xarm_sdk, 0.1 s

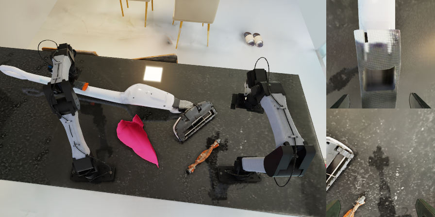R 264 -352 202, 28 -6 -96, -18 -98 1, 92. L 475 523 97, 11 27 -96, 98 -21 5, 72. Camera -198 28 989, 50 -1 -87, 0 -100 1
right.set_servo_cartesian([264.3, -351.5, 202.0, 179.2, -16.5, -10.2])
right.set_gripper_position(844)
left.set_servo_cartesian([475.2, 523.0, 96.7, 176.9, -16.5, 78.6])
left.set_gripper_position(663)

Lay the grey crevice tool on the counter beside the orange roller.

right.set_servo_cartesian([264.2, -351.5, 202.0, 179.2, -16.5, -10.1])
right.set_gripper_position(850)
left.set_servo_cartesian([474.1, 523.6, 94.7, 176.7, -16.0, 78.8])
left.set_gripper_position(664)
